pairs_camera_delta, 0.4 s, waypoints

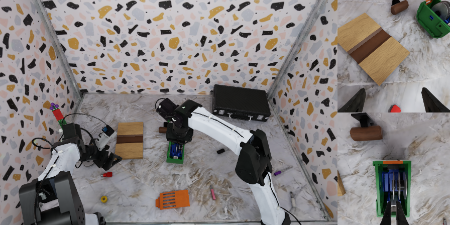R 40 114 865, -3 44 90, 99 13 -4, 7. L -233 171 835, 52 14 84, 74 42 -53, 84. Camera 848, 3 -66 -75

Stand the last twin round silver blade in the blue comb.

R: position x=+1 y=+2 z=+2 rotation rx=-0.4 ry=+0.4 rz=-0.4 grip=-1 | L: position x=-96 y=+14 z=+17 rotation rx=-8.7 ry=-28.7 rz=-17.9 grip=+1
